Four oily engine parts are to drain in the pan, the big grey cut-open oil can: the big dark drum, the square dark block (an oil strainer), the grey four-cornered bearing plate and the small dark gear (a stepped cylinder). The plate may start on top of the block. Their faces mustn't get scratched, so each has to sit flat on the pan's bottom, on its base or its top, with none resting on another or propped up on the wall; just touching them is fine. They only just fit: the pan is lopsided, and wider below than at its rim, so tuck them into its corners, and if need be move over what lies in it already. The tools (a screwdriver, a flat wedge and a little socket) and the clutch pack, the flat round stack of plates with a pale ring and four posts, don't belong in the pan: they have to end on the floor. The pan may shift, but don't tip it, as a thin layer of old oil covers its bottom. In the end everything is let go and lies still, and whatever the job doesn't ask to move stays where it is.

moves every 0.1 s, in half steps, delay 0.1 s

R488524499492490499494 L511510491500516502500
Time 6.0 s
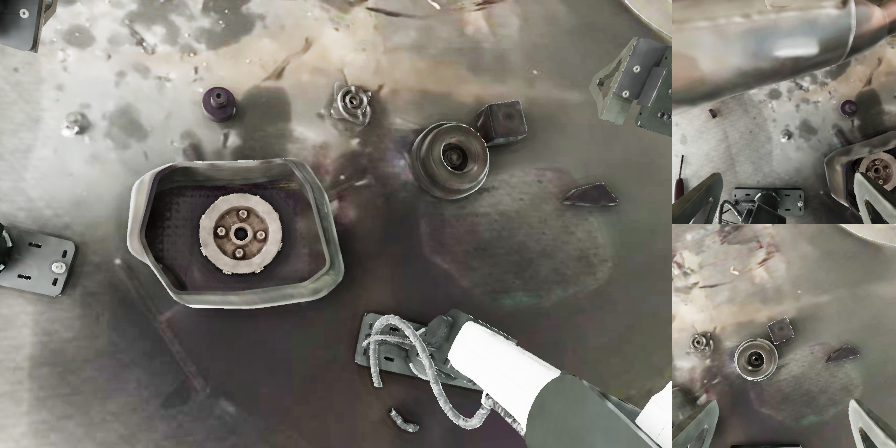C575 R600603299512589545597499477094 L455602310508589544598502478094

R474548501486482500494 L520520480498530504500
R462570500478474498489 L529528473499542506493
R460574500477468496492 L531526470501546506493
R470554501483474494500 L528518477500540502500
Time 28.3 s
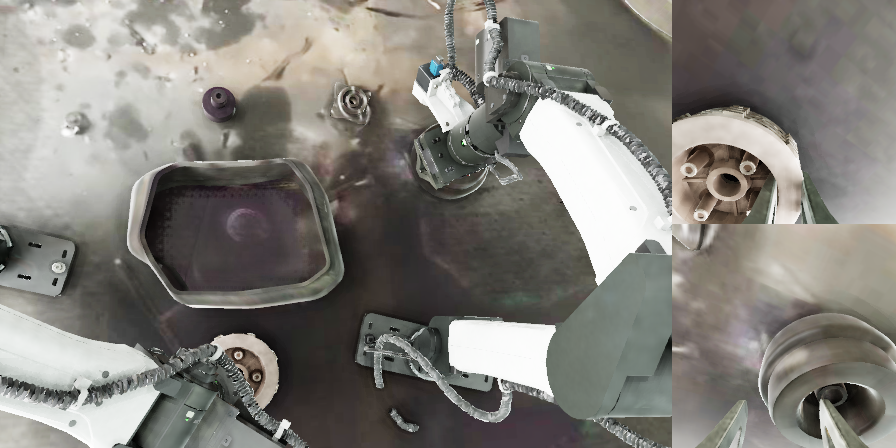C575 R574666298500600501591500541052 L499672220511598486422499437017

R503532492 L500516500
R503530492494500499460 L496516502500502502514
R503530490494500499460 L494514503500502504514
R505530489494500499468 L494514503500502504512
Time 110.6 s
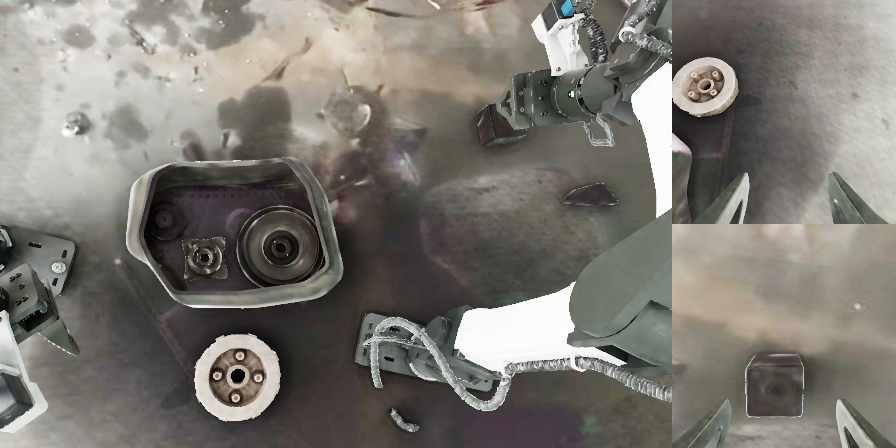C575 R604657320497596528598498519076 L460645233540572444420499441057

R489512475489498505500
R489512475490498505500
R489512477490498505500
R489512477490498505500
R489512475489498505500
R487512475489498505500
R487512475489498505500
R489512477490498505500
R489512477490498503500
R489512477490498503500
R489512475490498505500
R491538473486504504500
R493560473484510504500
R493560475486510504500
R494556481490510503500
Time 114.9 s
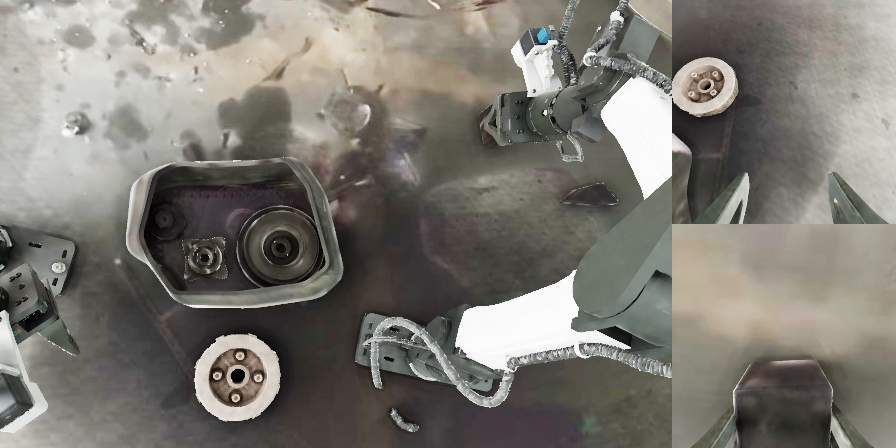C575 R603670317496597523599500514056 L460645233540572444420499441057

R498454498
R496424500
R496386500
R498358502
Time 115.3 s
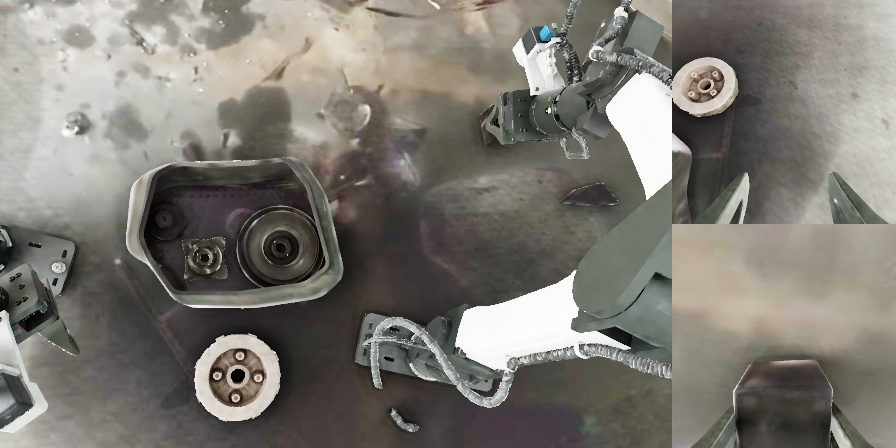C575 R604662318496597523599501514056 L460645233540572444420499441057

R491348491
R483350478
R460386450494500503490
R440418430492500505490
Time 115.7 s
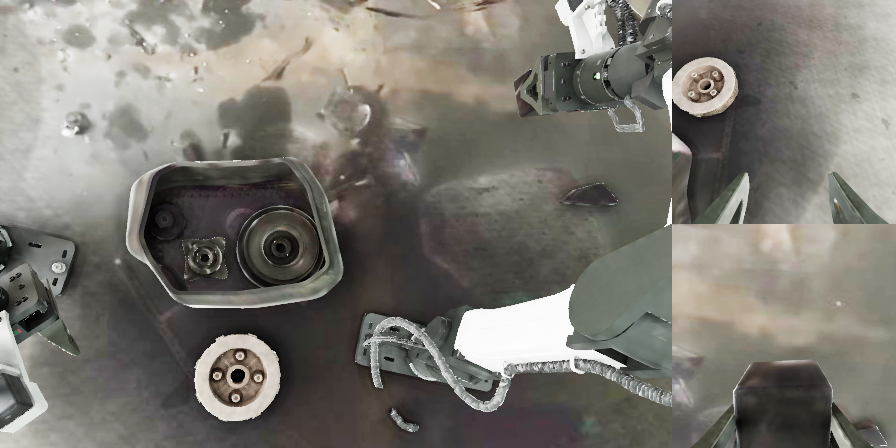C575 R603641318498596527599498513056 L460645233540572444420499441057

R424442416492500505490
R440460432492500505490
R442480430492502503490
R442496430492504503490
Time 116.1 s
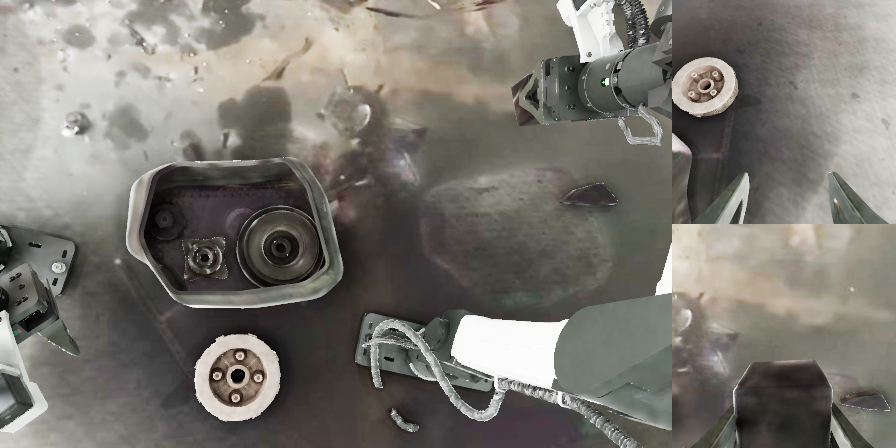C575 R594635310497597526599499514056 L460645233540572444420499441057

R429502421494502503490
R443494438
R447490439
R445494438
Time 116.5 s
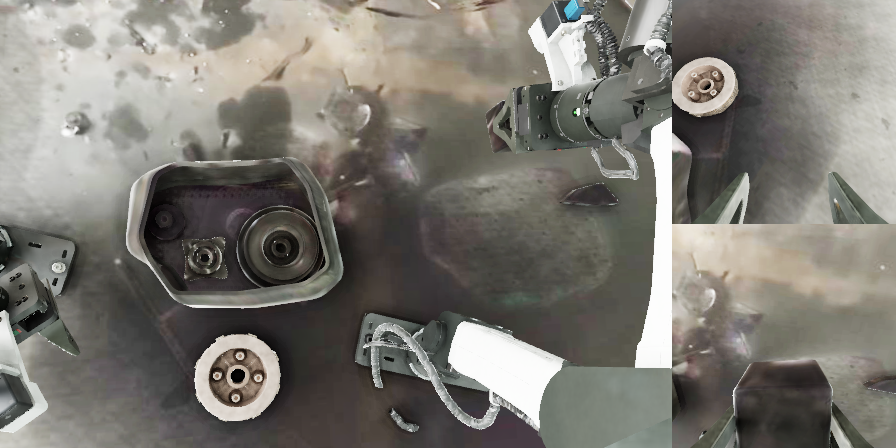C575 R586634301496597525599500514056 L460645233540572444420499441057

R434500429496504500490
R447498439
R451498439496508500490
R449502439496508500490
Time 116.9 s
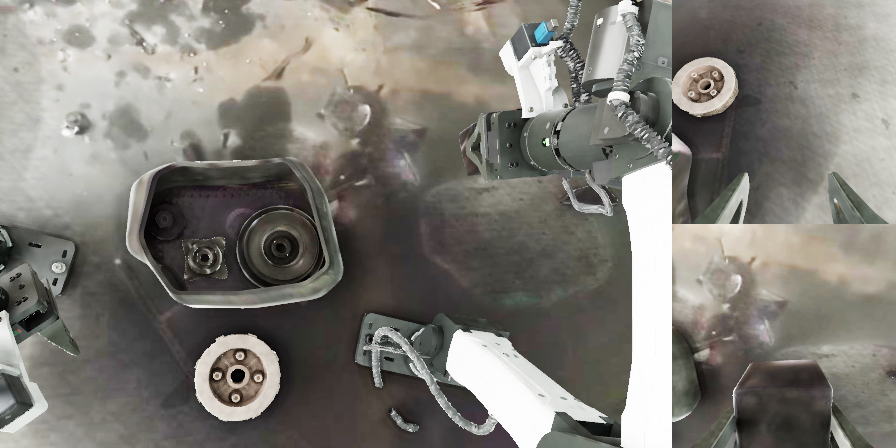C575 R576633294495597525599501515056 L460645233540572444420499441057

R438504430496508498490
R451502441496508500490
R452500447496510498490
R448502451496512498490
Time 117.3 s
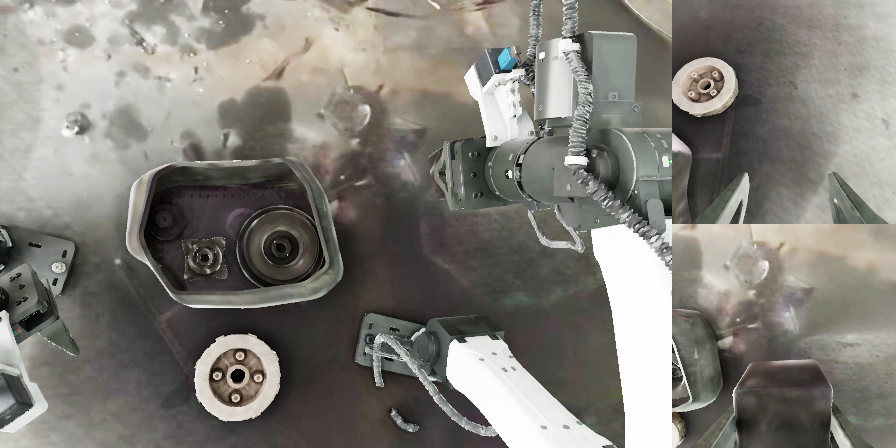C575 R566632286495597525599501515056 L460645233540572444420499441057

R434504449496510496490
R453506455496512498490
R456504465498516496490
R451504473498518496490
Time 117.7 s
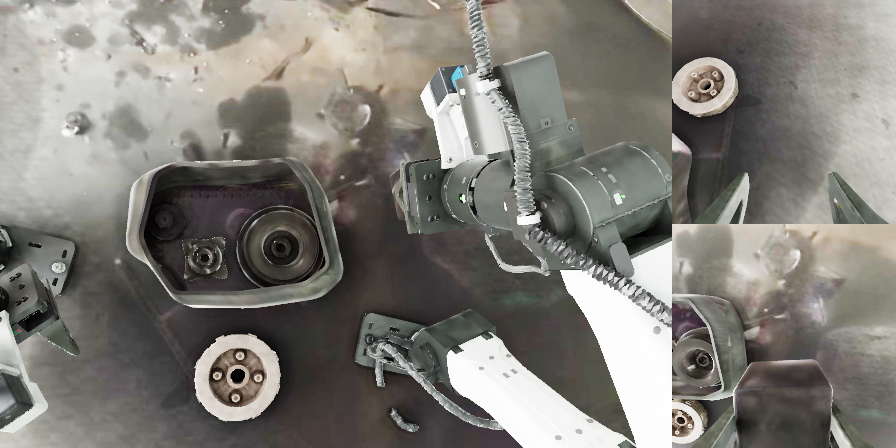C575 R554632280494597524599502517056 L460645233540572444420499441057

R433502475500514496490
R450502485500514496490
R450494500502518496490
R443486510506518497490
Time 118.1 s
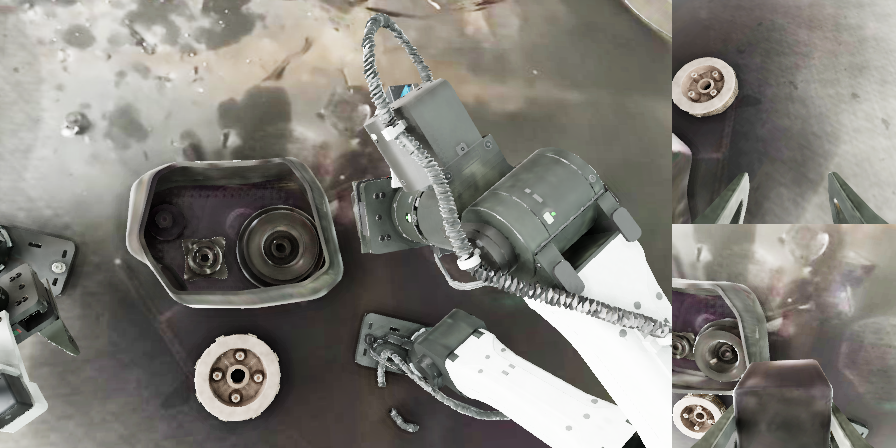C575 R543634275496598521599501516056 L460645233540572444420499441057

R425482512508514497490
R441486511506510499490
R441486515508512499490
R436486519508510501490
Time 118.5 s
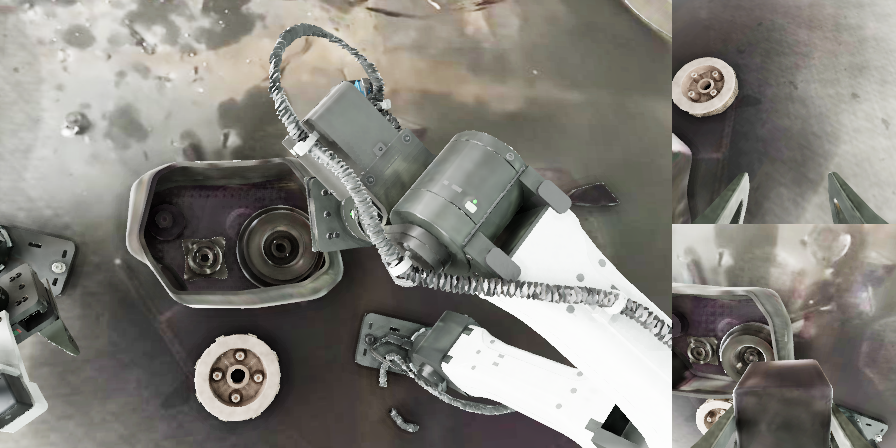C575 R530633276498598520599499513056 L460645233540572444420499441057

R418484521508508501490
R434488517508506501490
R434488519508508501490
R430488520510508501490
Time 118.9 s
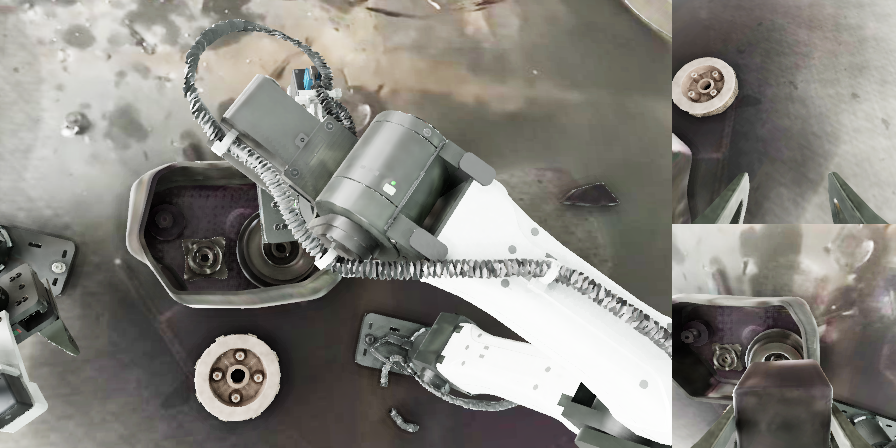C575 R520633277498598520599499512056 L460645233540572444420499441057

R416488521508506499490
R435492515508506499490
R443506514508506499490
R449514514508506499490
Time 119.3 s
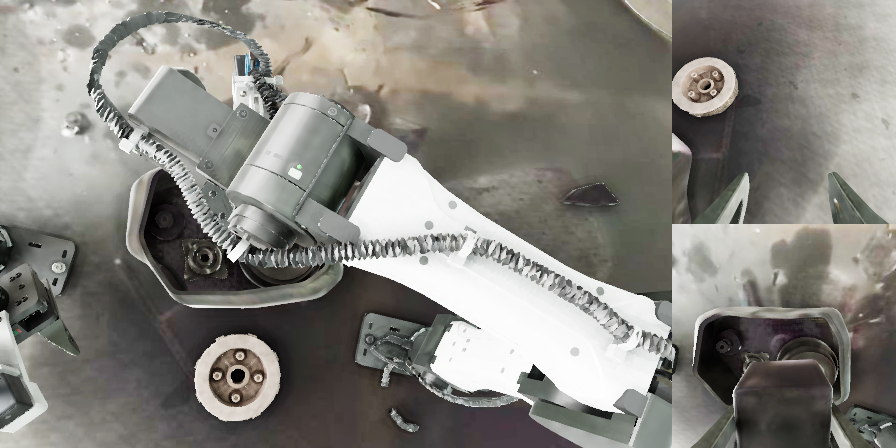C575 R507634278498598521599500511056 L460645233540572444420499441057

R445520516508504499490
R455514515508502499490
R470516515508502501490
R479516514508502501490
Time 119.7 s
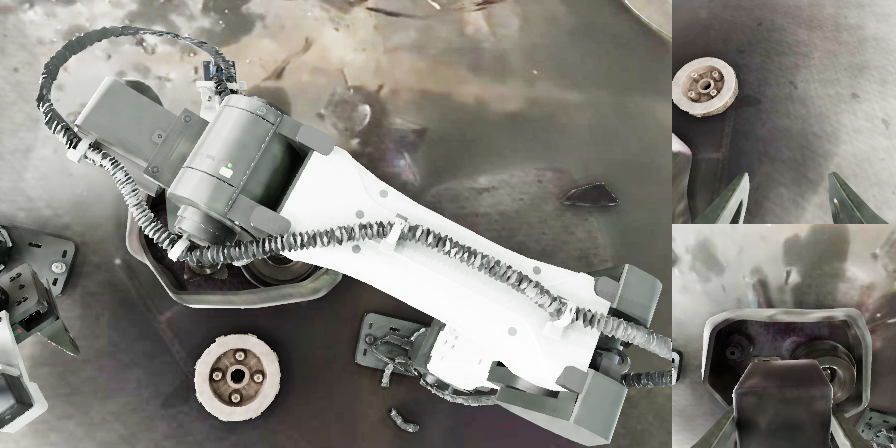C575 R501638278500598520599498510056 L460645233540572444420499441057

R483520514508502501490
R487526511508500499490
R491530509508500497490
R497526508506500495490
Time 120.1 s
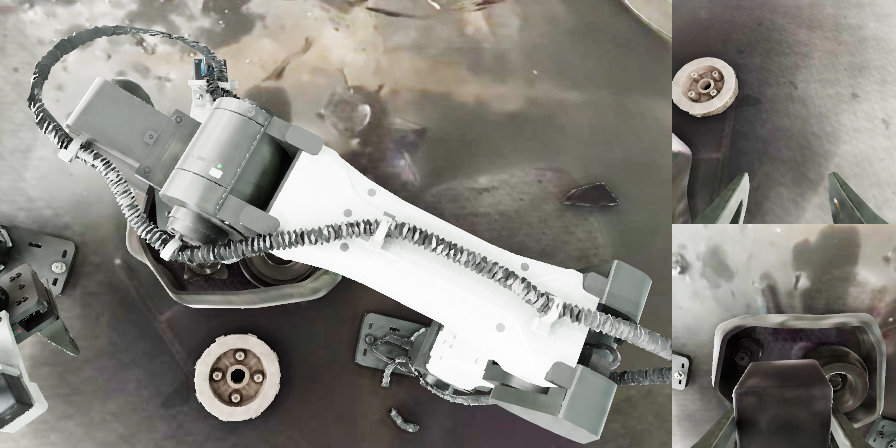C575 R499640279497598522600501509056 L460645233540572444420499441057

R499524508506500495490
R501526508506500495490
R503530506505500493490
R503530506505500493490
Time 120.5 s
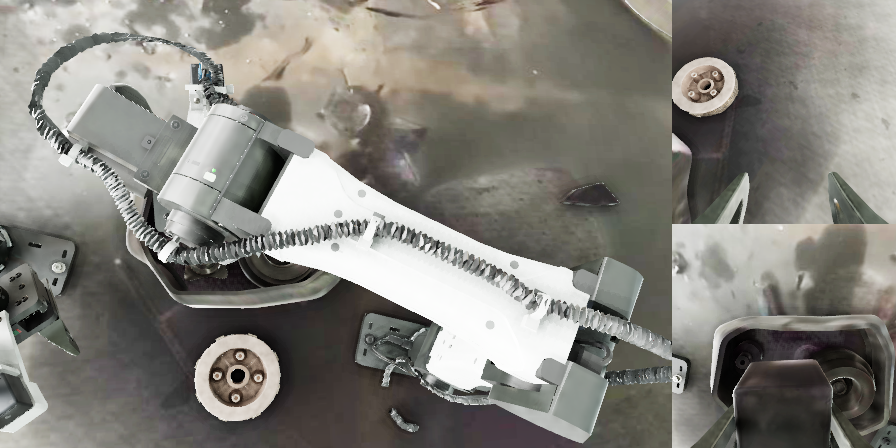C575 R499642279497598522600501509056 L460645233540572444420499441057

R501522508506500495490
R503518508506500495490
R503514506506500495490
R505512506505500493490
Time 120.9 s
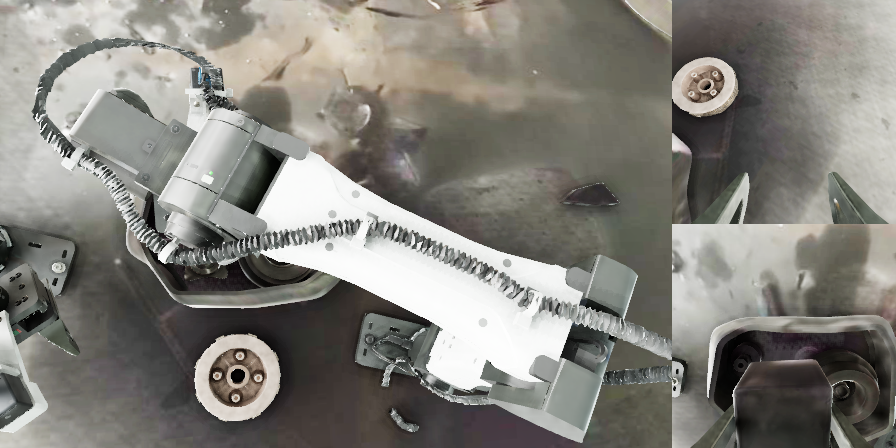C575 R498643279497598522600501509056 L460645233540572444420499441057

R505512506505500493490
R505512506505500493490
R505512506505500493490
R505512506505500493490
R505512506505500493490
R504510504504500496490
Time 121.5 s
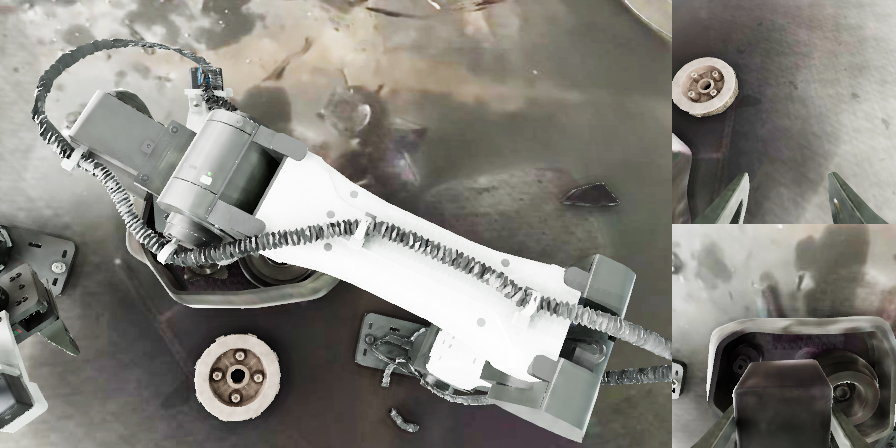C575 R498644280498597523600500509056 L460645233540572444420499441057

R504508504
R502502502
hold
hold
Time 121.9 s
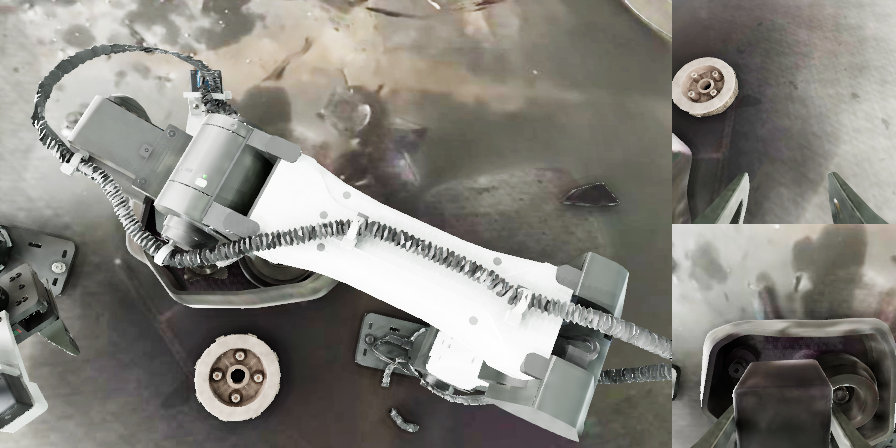C575 R499645280499597524600499509056 L460645233540572444420499441057

hold
R501526508502500496490
R500554516501500494490
R500574514
R497578510
R493570507500498502490
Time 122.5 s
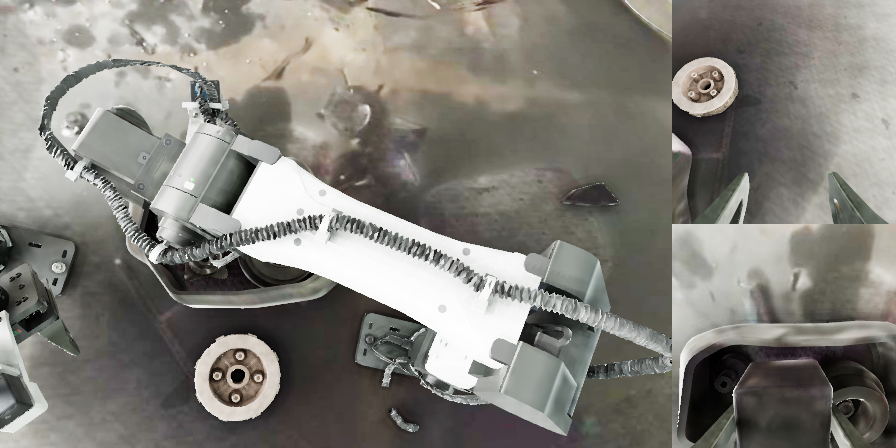C575 R500655280504597523599494509056 L460645233540572444420499441057

R491560509501498506490
R489544509501498506490
R491538507
R491532507
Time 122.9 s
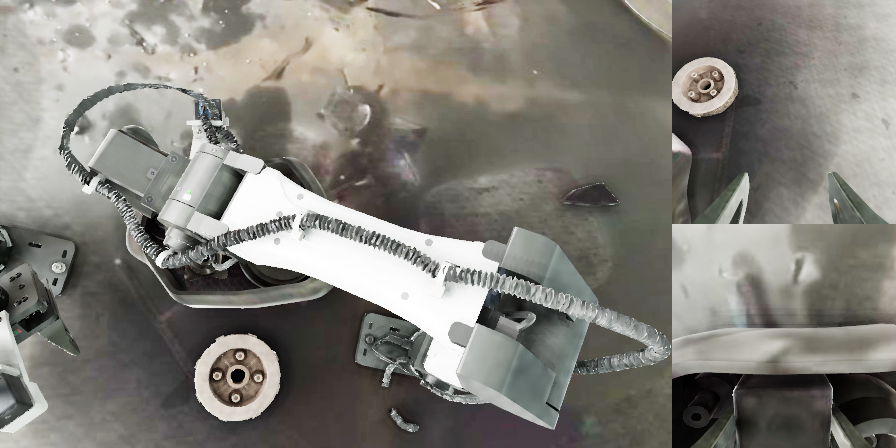C575 R499664280502597523600495509056 L460645233540572444420499441057

R494526505
R496524504
R498522504
R498520502
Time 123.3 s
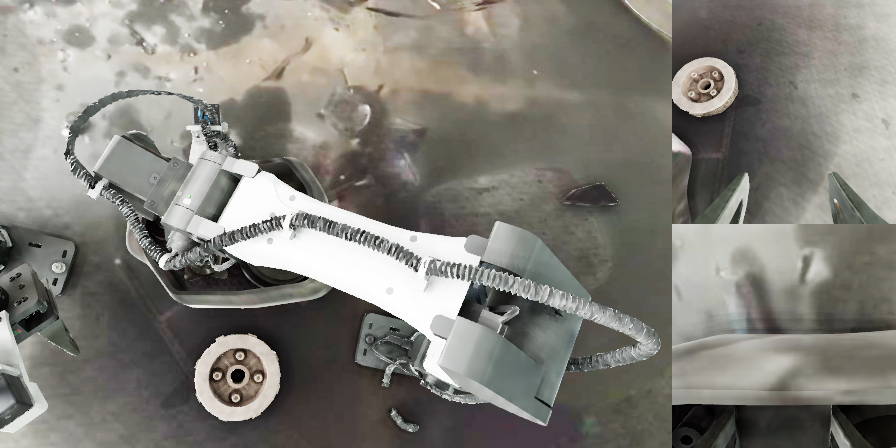C575 R499668281501597524600496509056 L460645233540572444420499441057

R498506504500498502490
R494490505500500504490
R496486504
R496488504
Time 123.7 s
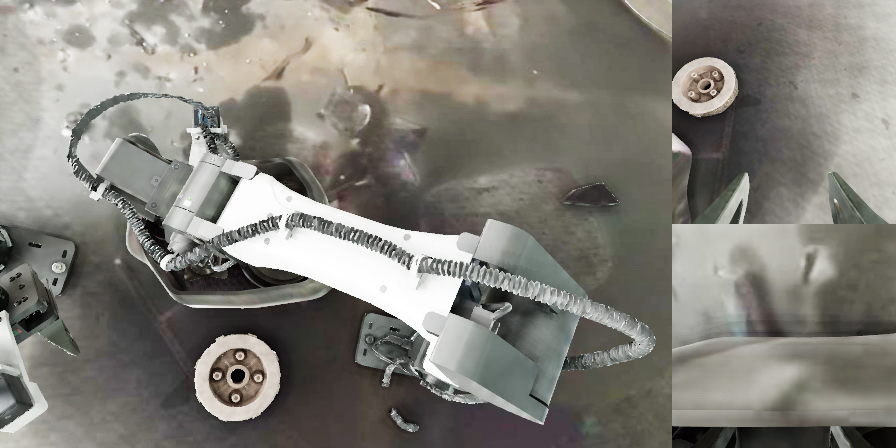C575 R499669281501597524600497509056 L460645233540572444420499441057

R496488504
R496488504
R496486504
R496486504
R496488504
R494488505
R494486505
R496488504
R494488505
R494488505
R496488504
R496488504500498504514
R496486504500498504509
R496488504500500504508
R496488504
